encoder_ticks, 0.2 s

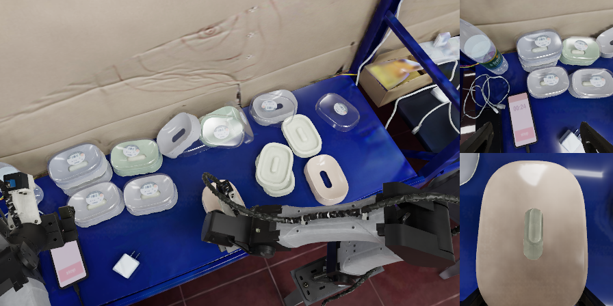R joints 59 78 39 -34 22 52, 188 -60 59, 46 4 -89, 7 -100 -1, 80. L joints 19 64 60 -48 19 22, 297 297 224, 65 -11 -75, -16 -99 0, 91. Camera -41 45 922, 42 -17 -89, -38 -93 0
2721,2933,2487,1665,2301,2638,80,2269,2776,2728,1502,2259,2301,91

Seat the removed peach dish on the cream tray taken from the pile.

2719,2951,2468,1724,2343,2640,74,2269,2776,2728,1502,2259,2301,90
